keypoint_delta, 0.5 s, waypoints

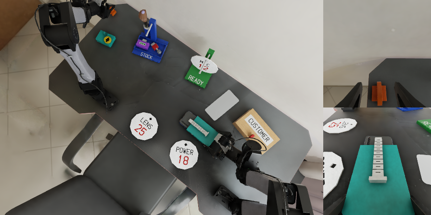R 229 935 37, -68 45 58, 64 0 76, 82. L -262 880 699, 51 53 68, 80 0 -60, 51. Camera 952, 0 98 19, 100 0 0

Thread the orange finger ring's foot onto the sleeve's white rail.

R500500500511500513489500487 L501539500495500505502499499
